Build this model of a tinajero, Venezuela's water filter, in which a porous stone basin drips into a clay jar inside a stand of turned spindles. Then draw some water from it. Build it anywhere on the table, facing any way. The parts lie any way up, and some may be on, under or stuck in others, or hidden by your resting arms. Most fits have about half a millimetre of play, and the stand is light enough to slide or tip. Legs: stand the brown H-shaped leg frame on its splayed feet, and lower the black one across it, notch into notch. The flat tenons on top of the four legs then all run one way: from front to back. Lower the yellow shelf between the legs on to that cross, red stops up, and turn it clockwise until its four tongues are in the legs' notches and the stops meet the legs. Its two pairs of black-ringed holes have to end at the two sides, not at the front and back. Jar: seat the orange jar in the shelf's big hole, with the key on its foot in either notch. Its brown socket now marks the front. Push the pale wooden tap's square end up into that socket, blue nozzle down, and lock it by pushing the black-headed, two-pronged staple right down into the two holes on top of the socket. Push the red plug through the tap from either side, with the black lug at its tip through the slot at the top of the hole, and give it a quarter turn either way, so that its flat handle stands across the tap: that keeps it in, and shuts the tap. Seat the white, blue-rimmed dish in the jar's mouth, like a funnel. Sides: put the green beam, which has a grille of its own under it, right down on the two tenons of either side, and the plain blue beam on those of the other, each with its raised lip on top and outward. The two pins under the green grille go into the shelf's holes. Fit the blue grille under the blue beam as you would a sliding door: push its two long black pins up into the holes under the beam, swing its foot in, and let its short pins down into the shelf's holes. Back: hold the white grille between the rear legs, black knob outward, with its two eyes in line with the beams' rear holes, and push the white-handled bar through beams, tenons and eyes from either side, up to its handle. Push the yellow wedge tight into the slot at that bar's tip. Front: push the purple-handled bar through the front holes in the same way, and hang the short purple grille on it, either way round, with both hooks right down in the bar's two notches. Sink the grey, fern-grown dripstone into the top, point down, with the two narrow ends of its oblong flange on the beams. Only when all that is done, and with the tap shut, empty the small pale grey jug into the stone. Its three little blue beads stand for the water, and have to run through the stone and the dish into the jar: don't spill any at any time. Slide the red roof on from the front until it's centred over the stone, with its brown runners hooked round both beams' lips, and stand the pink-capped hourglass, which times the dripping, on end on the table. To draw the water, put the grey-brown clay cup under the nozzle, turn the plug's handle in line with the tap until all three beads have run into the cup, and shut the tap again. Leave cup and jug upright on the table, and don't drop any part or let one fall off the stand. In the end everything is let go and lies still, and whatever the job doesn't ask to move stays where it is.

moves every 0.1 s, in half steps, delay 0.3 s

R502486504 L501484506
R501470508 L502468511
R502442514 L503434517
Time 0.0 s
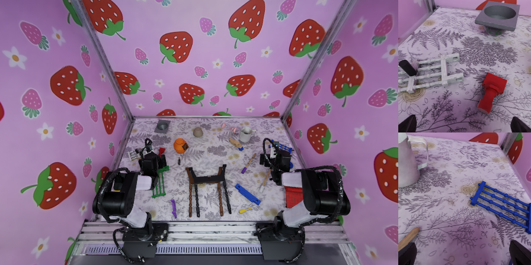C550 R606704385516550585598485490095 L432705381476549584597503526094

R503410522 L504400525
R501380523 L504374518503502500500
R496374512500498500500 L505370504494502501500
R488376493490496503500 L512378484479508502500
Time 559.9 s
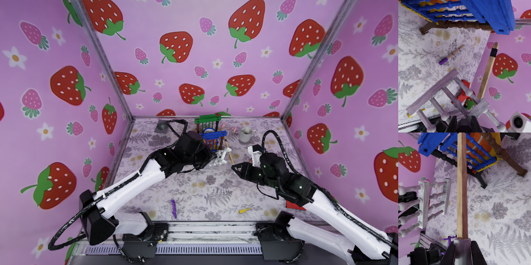C550 R538658339436554555569571511015 L518652350567560544550420533013

hold
hold
hold
R500500507
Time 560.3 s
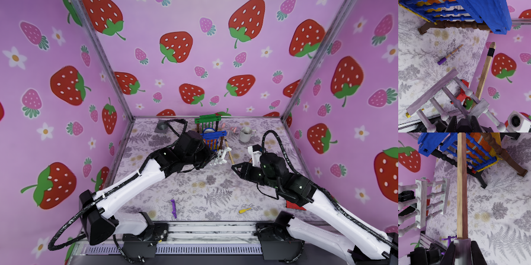C550 R538658339436554555569571511015 L518651350567560544550420533013

R499500512
R499498512
R497498515
R496494519
R493490522502496501490
R492486524503496502490
R491480518505494504490
R491478513508494503490
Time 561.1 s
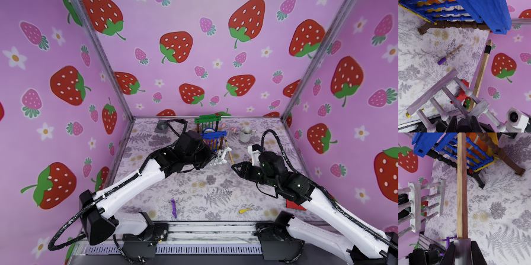C550 R538660340437556554570570508015 L518651350567560544550420533013

R490476510509494504490
R493478510508496503490
R493478510508498503490
R494480511508498503490
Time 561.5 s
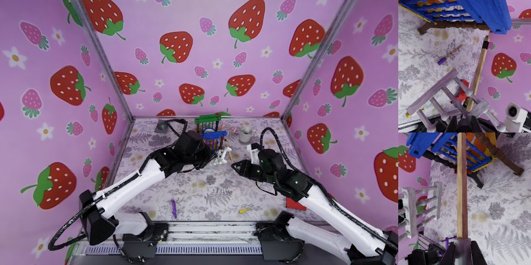C550 R538660341437557553570571508015 L518651350567560544550420533013

R494482511508498503490
R495490506
R498494503
hold
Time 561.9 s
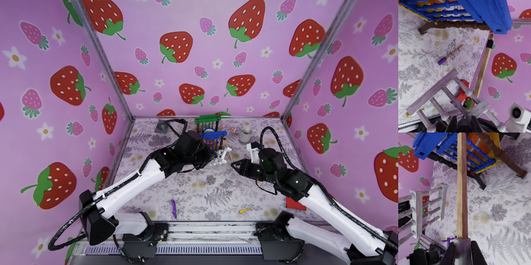C550 R537658342436555554569571511015 L518651350567560544550420533013

hold
hold
hold
hold
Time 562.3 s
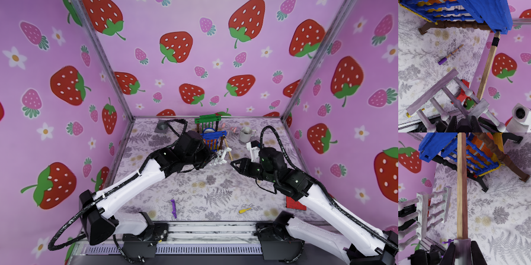C550 R537657343435553554569571512015 L518651350567560544550420533013

R499502502
R499502502497502500490
hold
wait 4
R502502501
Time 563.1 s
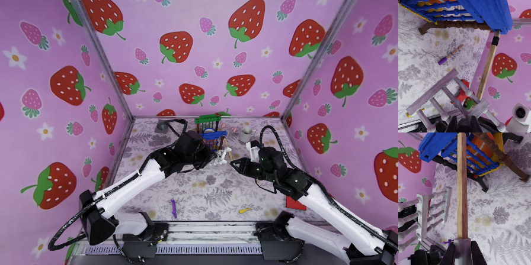C550 R537657343435554554569571512015 L518651350567560544550420533013

hold
hold
hold
hold
hold
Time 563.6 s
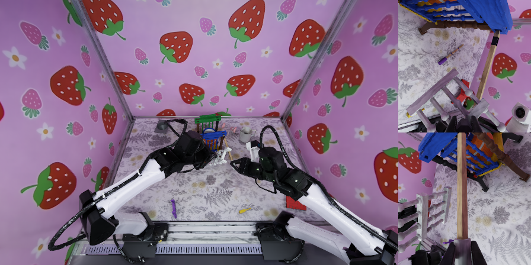C550 R537657343435554554569572511015 L518651350567560544550420533013

R499500504
R498500506
R498500509
R497498508
R498498509
R498500509
R498502509
R497502510
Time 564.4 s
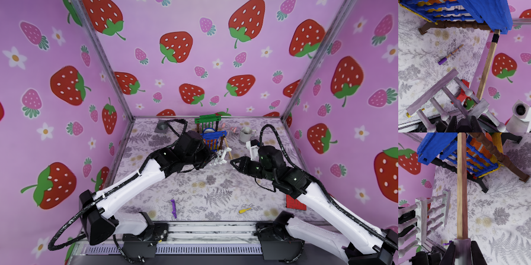C550 R537657345435554554569572510015 L518651350567560544550420533013

R500502507
R499502504
hold
hold
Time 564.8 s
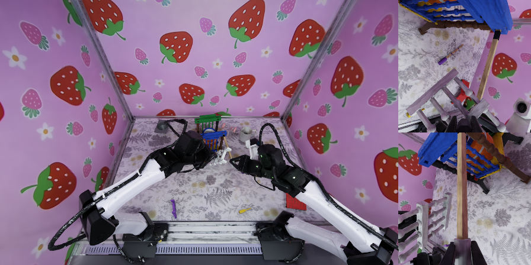C550 R536657346435554554568573510015 L518651350567560544550420533013

hold
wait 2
R499502504
R498500509
R498500513
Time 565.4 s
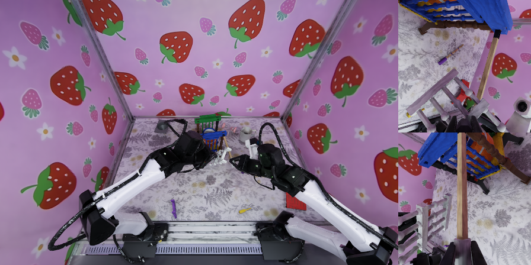C550 R536657346435554554568572510015 L518651350567560544550420533013

R499500514
R499500514
R499500514
R498500513502498501490
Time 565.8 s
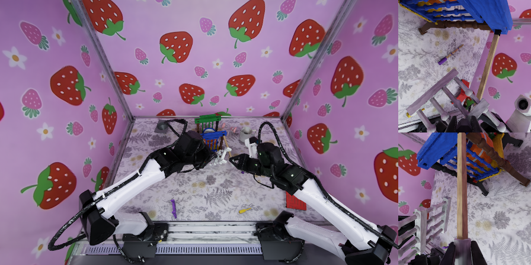C550 R536657348435554554569572511015 L518651350567560544550420533013

R498500513
R498500509
R499500504
hold
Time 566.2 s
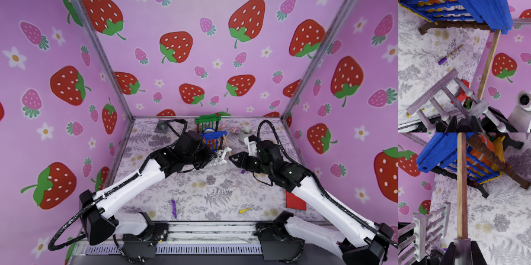C550 R536657350435554554569572511015 L518651350567560544550420533013

hold
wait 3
R500500500500500500540
R500500500500500500540
R500500500500500500532
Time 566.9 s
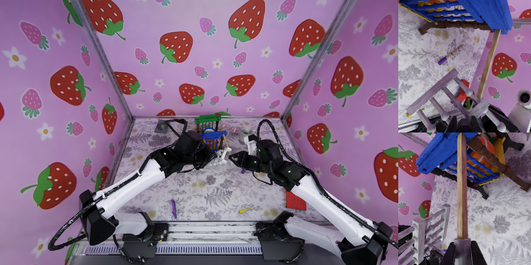C550 R536657351435554554569572512015 L518651350567560544550420533013

hold
hold
hold
hold
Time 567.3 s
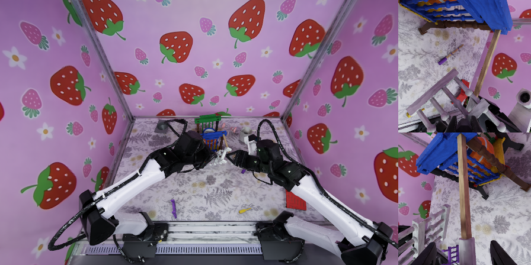C550 R536657351435554554569572512056 L518651350567560544550420533013

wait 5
R510492490 L496498499502502504490
R521484481 L492496501504506505490
R534472470 L486492499507512510490
R541464461 L482486501512518514490
R545456456501494496489 L477482498516526519490
R545456456502488491489 L472482494516532522490
R534452458506480485494 L470486490517538525490
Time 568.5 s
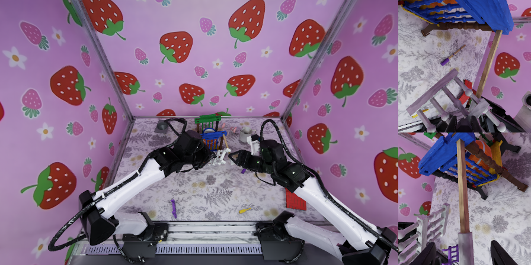C550 R540653349435552556568572512056 L516651350566561543554421529013

R524450458511470478500 L469490485515540526490
R510452456515462473500 L473496483514540525490
R505458459517460470500 L477500481512538524490
R498470462518458469500 L483504483509532519490
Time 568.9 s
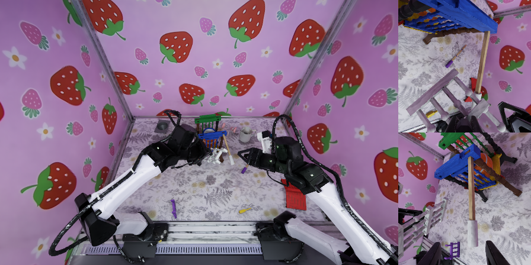C550 R546642346434550557570569520045 L511646351566563540565425513013

R498474462518460469500 L488508486507526515490
R497476463520460470500 L494512491502518511490
R494476464521458471500 L499512494500512507490
R493482465523458469500 L501508498498508503490
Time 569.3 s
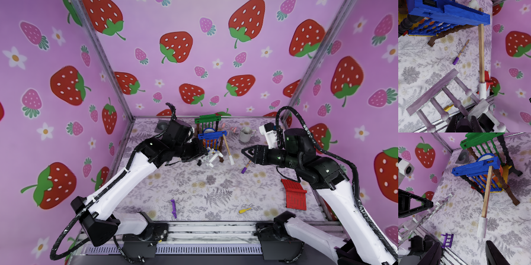C550 R546631343431551552572555542045 L508644349566566535572430497013

R492484467523458469500 L502508501
R492488467524460471500 L503506502
R492490467523460472500 L504506501
R490492466523458472500 L504506501
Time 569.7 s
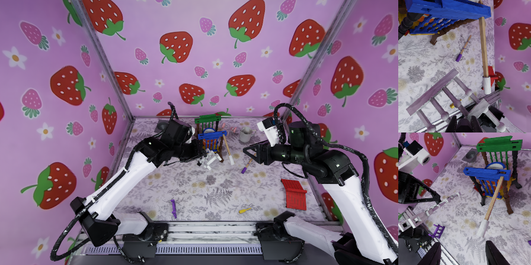C550 R546624341430553548570537561045 L507645348566568533573432494013

R490494470523458472500 L503506502
R488496469523458472500
R488500469525458473500
R488500469525460473500
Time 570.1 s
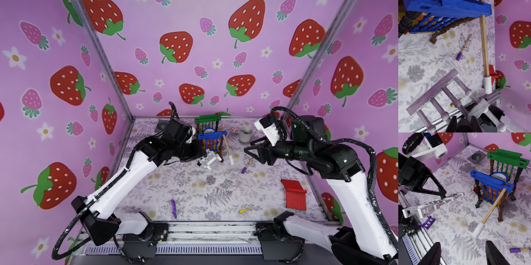C550 R545619339429554545562518577045 L507645348566568531573432494013

R490502470526460472500
R489502472526460472500
R491506476526462472500
R491512478524464471500
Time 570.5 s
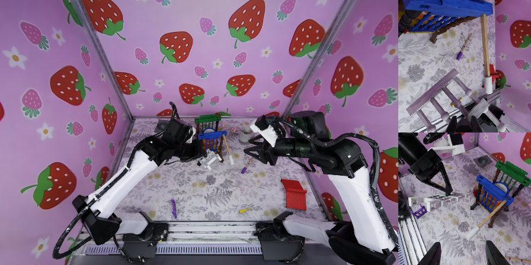C550 R543616337428556540547498588045 L507645348566568531573432494013

R491514478524464471500
R493514480525464469500
R493516480527464470500
R493516480527464470500
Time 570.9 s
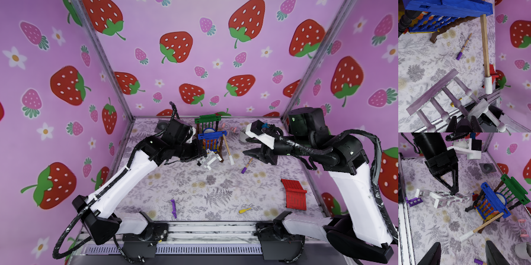C550 R541614335427558537530478593045 L507645348566568531573432494013

R494520481527464470500
R492520484527464470500
R492522484525464469500
R490524483525464469500
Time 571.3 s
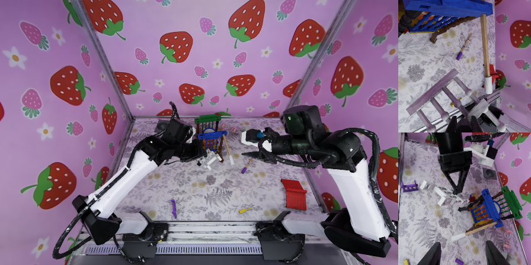C550 R539614334428561535510460591045 L507645348566568531573432494013

R490524483525464469500
R492528484525464469500
R491526486527464470500
R489530487527464470500
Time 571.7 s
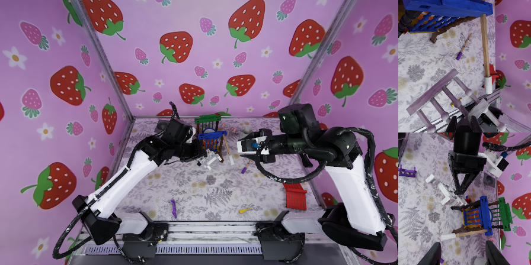C550 R536614333430564532488445583045 L507645348566568531573432494013

R487530488527464470500
R484532488527466470500
R483534490527466470500
R483534493523472472500
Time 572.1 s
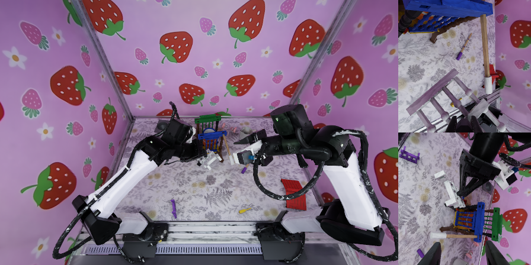C550 R533616333432567531467435569045 L507645348566568531573432494013

R484534495518476476500
R486534499513482479500
R486534499506488485500
R486534499504492488500
